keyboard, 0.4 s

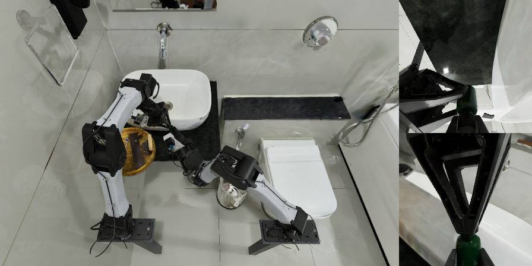R -122 781 536, -42 -21 88, 85 -42 31, 22. L -141 745 542, 45 89 1, 7 -5 100, 17. Camera 905, -1 83 56, 100 1 0

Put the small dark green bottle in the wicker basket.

R> d1 f1 w1 x11 L> d1 f2 x15
